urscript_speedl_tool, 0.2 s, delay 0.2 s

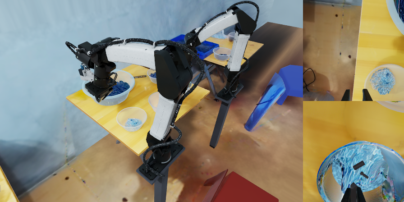R 160 598 931, -13 99 6, 48 1 88, 7. L -209 484 625, -25 95 19, 60 0 80, 16. Camera 676, 0 62 78, 100 0 0

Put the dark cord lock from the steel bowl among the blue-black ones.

speedl(in_tool([0.001, -0.002, -0.004, 0.01, 0.01, 0.00]), a=5) # right
rq_move(255) # right
speedl(in_tool([0.000, 0.000, 0.000, 0.00, 0.00, 0.00]), a=5) # left
rq_move(215) # left
